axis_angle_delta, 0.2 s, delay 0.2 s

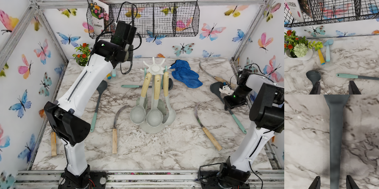R 357 -432 20, -1 0 -100, 32 -95 0, 35. L 478 137 330, 79 14 -60, 4 -98 -17, 34. Camera -106 31 835, 56 1 -83, 0 -100 -2

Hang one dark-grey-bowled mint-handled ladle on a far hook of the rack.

right position: 0.5 -0.2 -0.9; rotation: 0.29 0.73 -0.62 0.8; gripper: 3.5
left position: 0.0 0.0 0.0; gripper: 3.5
